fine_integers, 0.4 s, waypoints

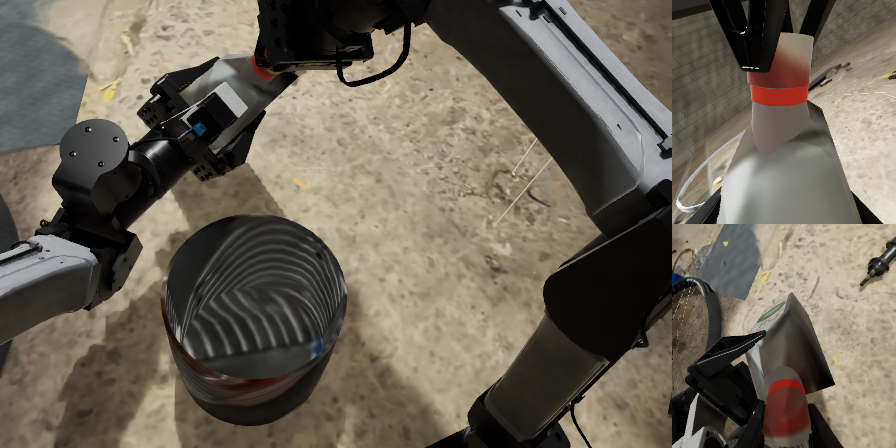R 407 -198 291, 51 21 -83, 0 -97 -24, 31. L 442 -165 211, 47 -87 13, -70 -46 -54, 72. Camera 0 -9 717, 42 -32 -85, -41 -90 14
40735,-19826,29099,-27987,884,-7713,3065,44245,-16476,21103,12628,-13661,20504,7206

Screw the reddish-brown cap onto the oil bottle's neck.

41206,-19720,28537,-22922,12929,-4741,0,44494,-16343,21703,12551,-13521,20817,3049
